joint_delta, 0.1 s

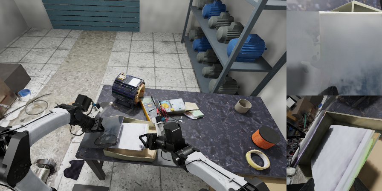R joints 27 70 29 6 -23 29, 274 -83 121, 49 70 -52, 37 -71 -60, 56. L joints -14 97 65 -41 26 -13, 329 143 86, 15 -48 -86, -12 -88 47, 0. Camera -71 -63 801, 67 -1 -74, 2 -100 2

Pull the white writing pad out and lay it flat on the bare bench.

R531487474604505519499 L492516478495491493500
